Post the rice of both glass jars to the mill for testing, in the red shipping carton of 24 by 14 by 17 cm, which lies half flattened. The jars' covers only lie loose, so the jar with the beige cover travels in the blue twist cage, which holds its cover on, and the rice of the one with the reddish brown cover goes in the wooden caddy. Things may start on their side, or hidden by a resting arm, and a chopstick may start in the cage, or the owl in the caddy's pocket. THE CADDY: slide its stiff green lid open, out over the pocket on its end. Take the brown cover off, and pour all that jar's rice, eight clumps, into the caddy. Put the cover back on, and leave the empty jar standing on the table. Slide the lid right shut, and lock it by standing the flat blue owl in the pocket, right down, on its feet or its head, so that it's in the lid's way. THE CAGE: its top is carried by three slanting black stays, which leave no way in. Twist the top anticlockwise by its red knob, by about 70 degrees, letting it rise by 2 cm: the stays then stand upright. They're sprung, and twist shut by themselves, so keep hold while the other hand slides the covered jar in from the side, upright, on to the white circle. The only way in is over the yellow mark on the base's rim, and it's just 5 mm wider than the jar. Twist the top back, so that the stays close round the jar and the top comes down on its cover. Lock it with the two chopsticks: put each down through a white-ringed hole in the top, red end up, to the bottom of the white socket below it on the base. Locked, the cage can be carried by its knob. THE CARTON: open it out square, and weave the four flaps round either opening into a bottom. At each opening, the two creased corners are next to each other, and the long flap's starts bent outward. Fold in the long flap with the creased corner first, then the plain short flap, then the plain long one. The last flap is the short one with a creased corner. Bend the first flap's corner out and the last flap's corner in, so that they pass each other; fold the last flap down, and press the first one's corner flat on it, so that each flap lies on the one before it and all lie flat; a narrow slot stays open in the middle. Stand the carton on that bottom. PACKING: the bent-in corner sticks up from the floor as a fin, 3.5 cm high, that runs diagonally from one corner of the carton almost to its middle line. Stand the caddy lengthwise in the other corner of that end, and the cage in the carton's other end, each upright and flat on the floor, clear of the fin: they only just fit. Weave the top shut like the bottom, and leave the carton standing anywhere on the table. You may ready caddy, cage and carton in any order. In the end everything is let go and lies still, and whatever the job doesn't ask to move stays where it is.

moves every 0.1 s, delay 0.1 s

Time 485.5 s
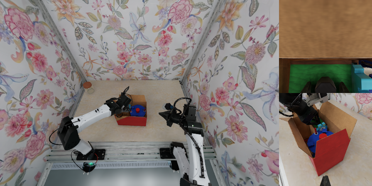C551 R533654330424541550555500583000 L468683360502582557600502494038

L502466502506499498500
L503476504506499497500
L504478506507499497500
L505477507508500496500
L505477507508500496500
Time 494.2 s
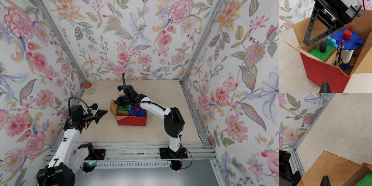C551 R451666358417553517551561561000 L443667341582526550552499415000

R493495506 L512492506496490505500
R496492506 L505492508494484507500
R496493505 L501492510492482508500
R496495504 L499495511490481509500
R496495504 L497497511489480509500
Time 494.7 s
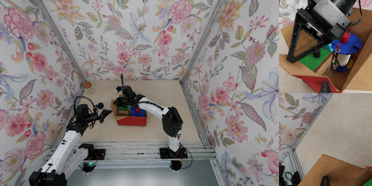C551 R449667359417554517552561561000 L450665341578534553556499417000

R496495504 L496500510489480510500
R496495503 L495502510489479510500
R496495503 L494502511489479510500
R496495503 L494503511489479511500
R497495503 L493503511489479511500
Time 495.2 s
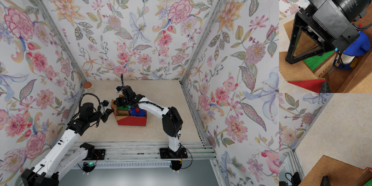C551 R449667359417553517552560561000 L453665342565548559568498427000

R497496503 L492503510490479511500
R497495503 L489505510490478512500
R496495503 L487508509489478512500
R497495503 L486506507492482509500
R497496503 L486503505496486506500
